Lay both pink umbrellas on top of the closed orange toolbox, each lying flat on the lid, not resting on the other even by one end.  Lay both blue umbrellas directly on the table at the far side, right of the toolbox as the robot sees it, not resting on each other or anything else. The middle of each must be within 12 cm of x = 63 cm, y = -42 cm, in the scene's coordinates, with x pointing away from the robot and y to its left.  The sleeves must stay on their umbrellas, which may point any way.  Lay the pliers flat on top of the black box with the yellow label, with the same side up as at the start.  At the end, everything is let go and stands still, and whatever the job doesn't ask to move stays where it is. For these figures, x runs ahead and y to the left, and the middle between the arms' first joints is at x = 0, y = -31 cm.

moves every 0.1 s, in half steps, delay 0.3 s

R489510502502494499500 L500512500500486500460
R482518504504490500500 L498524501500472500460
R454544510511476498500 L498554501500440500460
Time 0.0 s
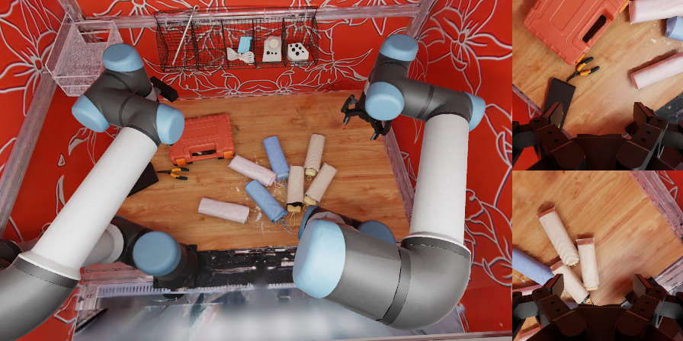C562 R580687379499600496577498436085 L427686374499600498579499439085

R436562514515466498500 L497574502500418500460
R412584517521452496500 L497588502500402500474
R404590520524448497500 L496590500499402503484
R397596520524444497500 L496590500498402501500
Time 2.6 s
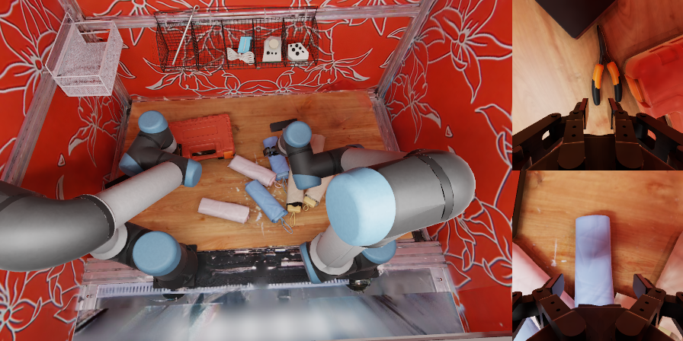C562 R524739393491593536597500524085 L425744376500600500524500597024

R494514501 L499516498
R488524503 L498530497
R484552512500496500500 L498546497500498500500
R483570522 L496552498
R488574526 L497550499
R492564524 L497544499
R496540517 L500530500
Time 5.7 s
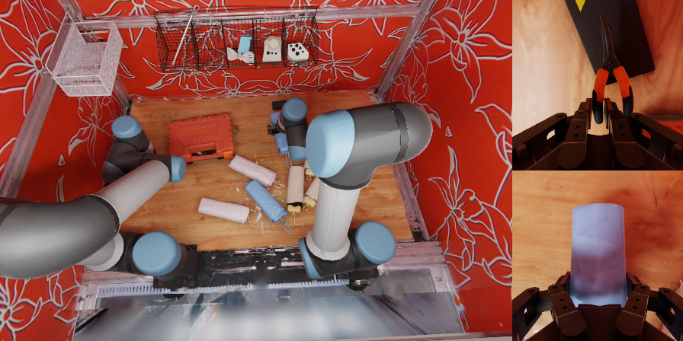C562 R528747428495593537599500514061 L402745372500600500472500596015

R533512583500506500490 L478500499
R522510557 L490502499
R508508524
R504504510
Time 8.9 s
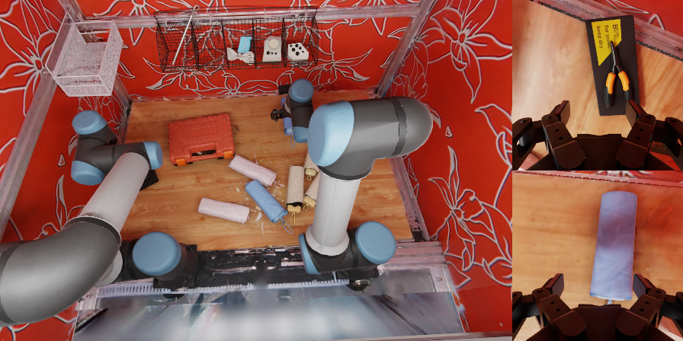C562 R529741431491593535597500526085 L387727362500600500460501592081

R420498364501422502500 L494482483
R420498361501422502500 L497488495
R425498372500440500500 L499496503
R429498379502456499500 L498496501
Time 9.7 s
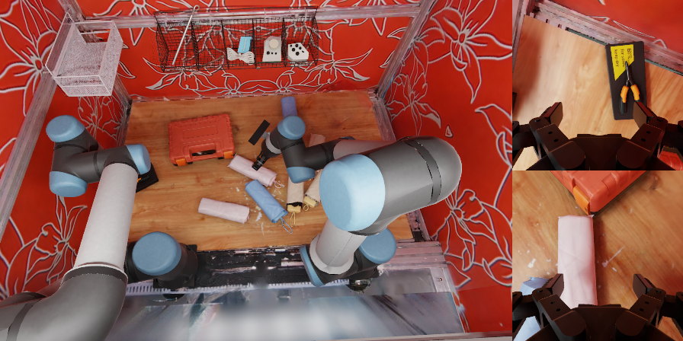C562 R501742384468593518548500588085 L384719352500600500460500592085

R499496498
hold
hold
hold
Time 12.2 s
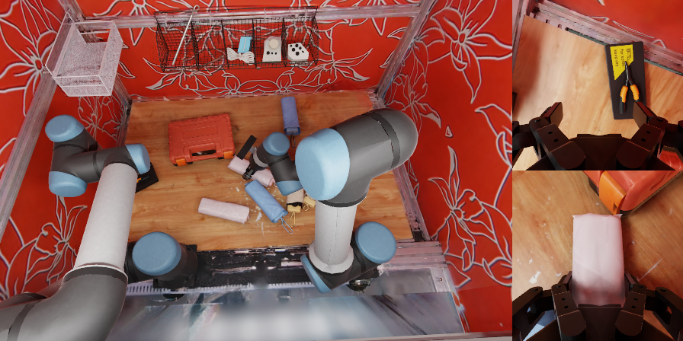C562 R493757384467593518548500587056 L384719352500600500460500592085

R514478508
R519440512
R517410513
R486386523501504502490
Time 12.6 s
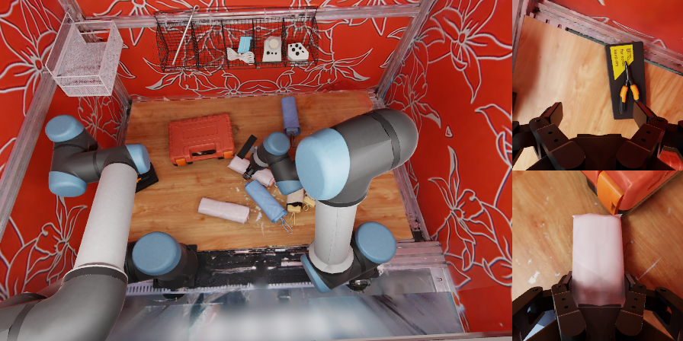C562 R494756385468593518549500587056 L384719352500600500460500592085

R455386530501510502490
R409422547501530502490
R387460557502546499490
R369490566500558500490
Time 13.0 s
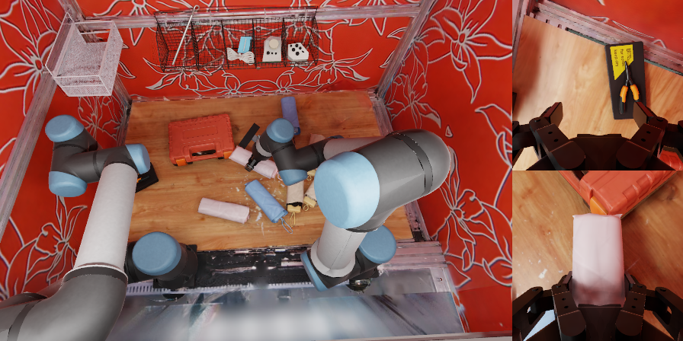C562 R492739388468593518551501586056 L384719352500600500460500592085

R369494566501558502490
R368498564501560502490
R368498561500560500490
R369498563500560500490
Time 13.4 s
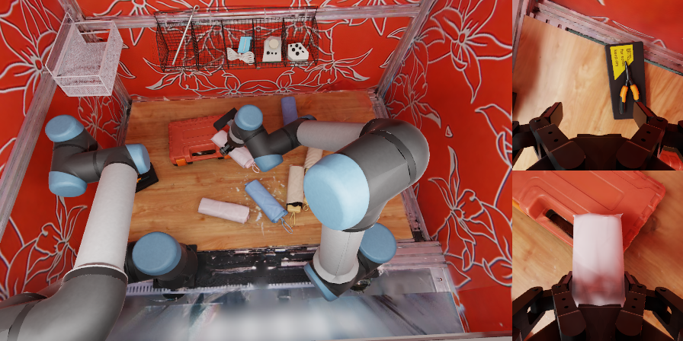C562 R468734400477593529579500562056 L384719352500600500460500592085

R369498563500558500490
R376500559503544501490
R383500554500532500490
R414500540500514500490
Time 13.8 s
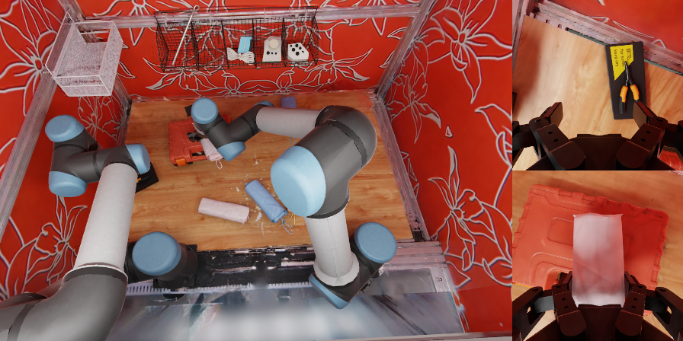C562 R447734410488593534595500532056 L384719352500600500460500592085

R442500527500506500490
R474498511
R489498505
hold
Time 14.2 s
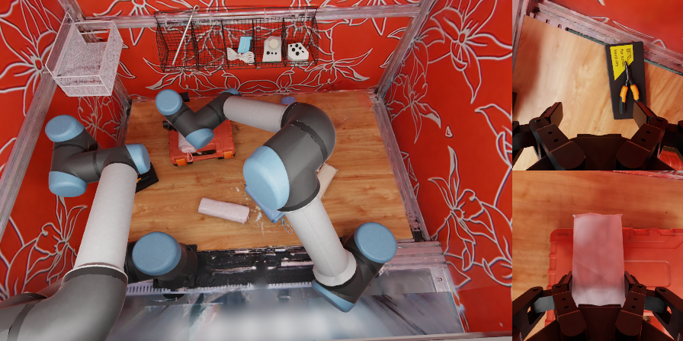C562 R430734418493593536598500519055 L384719352500600500460500592085

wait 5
R497508499
R499518498
R502528499
R503532498
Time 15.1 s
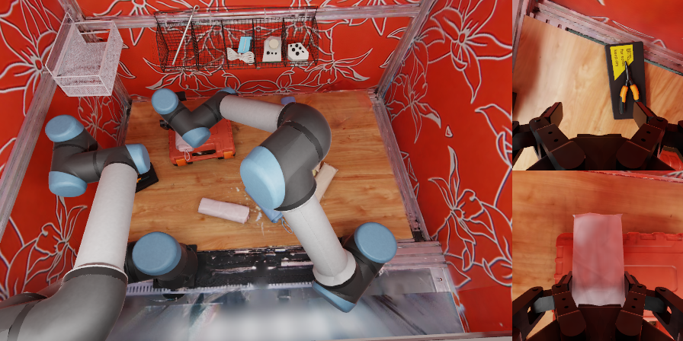C562 R429734419493593536598500519055 L384719352500600500460500592085

R503528498
R503522498
R503514498500500500530
R503510498500500500530
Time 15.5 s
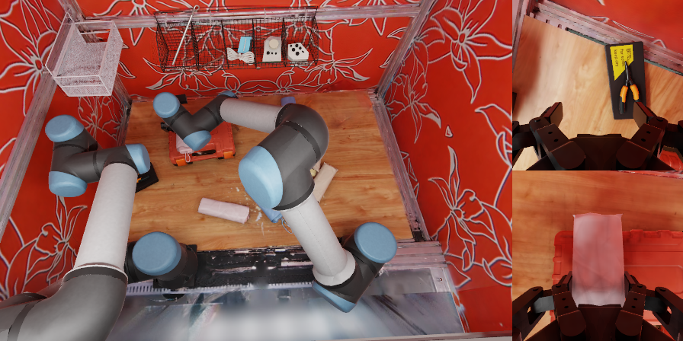C562 R429738419493593536598500519055 L384719352500600500460500592085

R503508498499500498530
R503506498499500498521
R502506499499500498508
R502504499
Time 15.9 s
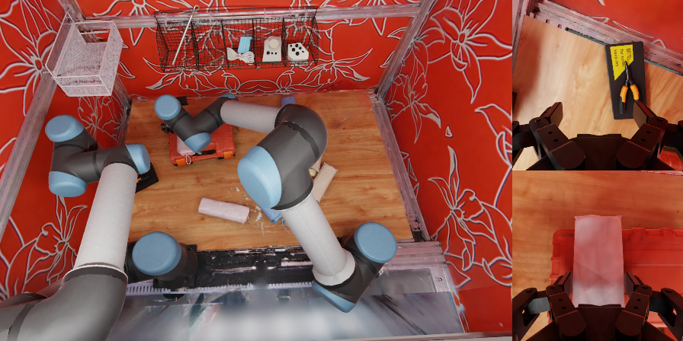C562 R429739419493593537598500519077 L384719352500600500460500592085

hold
hold
R501486494
R503470489
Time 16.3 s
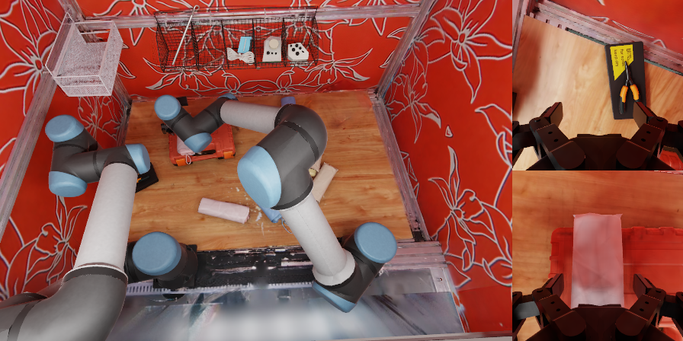C562 R429740418493593536598500519085 L384719352500600500460500592085

R509432469
R516406450
R539428412501484502500
R560470389501470502500
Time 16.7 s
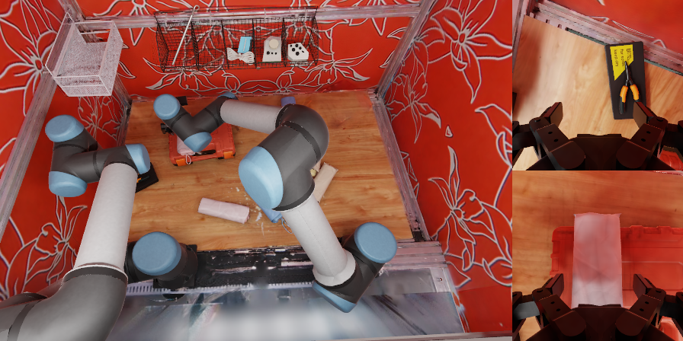C562 R430736416494593536598499519085 L384719352500600500460500592085

R576506372501448502500
R574514373500436500500
R574522373500428500500
R575522375500428500500
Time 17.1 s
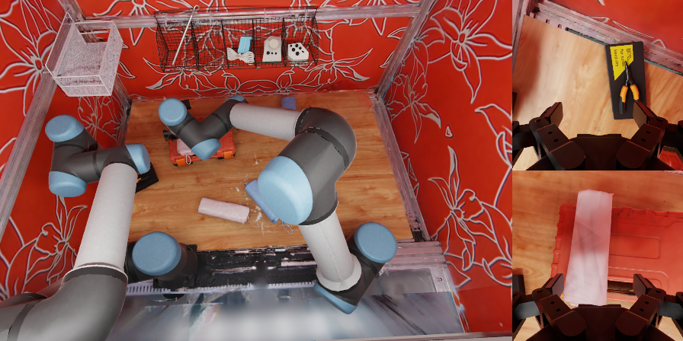C562 R439728398488593535594500535085 L384719352500600500460500592085

R578522376501428502500
R578524376501428502500
R578524376501428502500
R576524377501430502500
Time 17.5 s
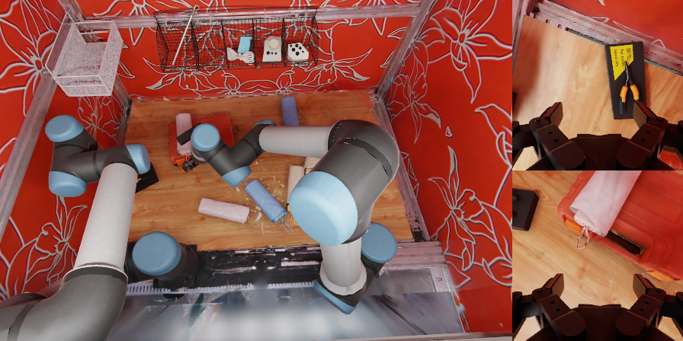C562 R453734374474593525568500574085 L384719352500600500460500592085

R573522383501446502500
R570522393501464502500
R551516423500484500500
R534510448500492500500
